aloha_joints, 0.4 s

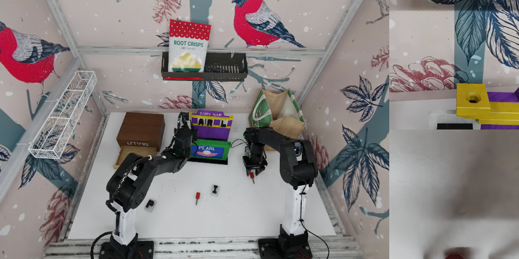R joints 10 124 88 -72 -2 7, 323 -242 17, -31 -2 -95, 5 -100 0, 38. L joints -34 111 63 41 -28 -5, 500 75 200, 99 -8 -13, -8 -100 2, 23. Camera -128 72 919, 63 -3 -78, -2 -100 2
[-0.591, 1.938, 1.092, 0.716, -0.483, -0.080, 0.25, 0.182, 2.158, 1.537, -1.250, -0.030, 0.127, 0.41]

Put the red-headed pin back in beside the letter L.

[-0.589, 1.938, 1.092, 0.717, -0.456, -0.079, 0.00, 0.182, 2.159, 1.537, -1.250, -0.030, 0.127, 0.41]
